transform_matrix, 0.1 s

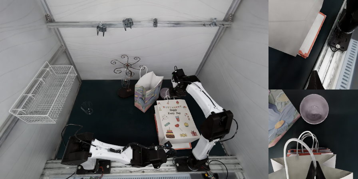R 400 -234 211, 35 -3 -94, 0 -100 3, 3. L 46 -99 119, 30 -62 -73, -90 -43 0, 0. Camera -124 65 890, 65 -2 -76, -2 -100 1
right matrix: 0.938 0.000 0.347 0.400 0.012 -0.999 -0.031 -0.234 0.347 0.034 -0.937 0.211; gripper: 0.003
left matrix: 0.318 -0.901 0.296 0.046 -0.656 -0.434 -0.617 -0.099 0.684 0.002 -0.729 0.119; gripper: 0.000

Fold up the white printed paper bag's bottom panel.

right matrix: 0.955 -0.025 0.296 0.394 -0.001 -0.997 -0.083 -0.244 0.297 0.079 -0.952 0.200; gripper: 0.000
left matrix: 0.322 -0.881 0.348 0.048 -0.605 -0.474 -0.640 -0.131 0.729 -0.004 -0.685 0.123
